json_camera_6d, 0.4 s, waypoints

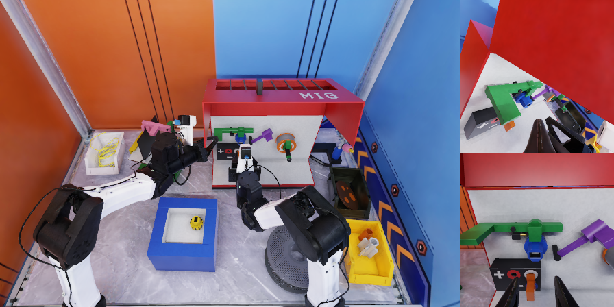R 42 4 908, -3 -76 65, 100 -2 3, 37. L -49 -43 858, 74 -44 51, 59 5 -80, 0. Camera 873, 0 -65 -76
{"right": {"position": [0.042, 0.004, 0.908], "rotation": [0.010, -0.650, -0.760, 0.999, -0.017, 0.028], "gripper": 0.037}, "left": {"position": [-0.049, -0.043, 0.858], "rotation": [-0.330, -0.895, -0.300, 0.592, 0.051, -0.804], "gripper": 0.000}}

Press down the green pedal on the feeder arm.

{"right": {"position": [0.038, 0.003, 0.913], "rotation": [0.005, -0.651, -0.759, 1.000, -0.011, 0.016], "gripper": 0.038}, "left": {"position": [-0.048, -0.046, 0.860], "rotation": [-0.322, -0.899, -0.298, 0.585, 0.058, -0.809], "gripper": 0.000}}
